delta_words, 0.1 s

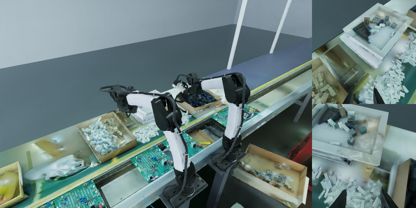R 146 679 1058, -56 69 46, 59 -6 81, 47. L -145 637 887, 11 67 74, 99 0 -15, 27. Camera 824, 0 56 83, 100 0 0

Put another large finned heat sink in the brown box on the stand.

R left 71 up 11 away 35 tipleft 2 open 1 L close 1
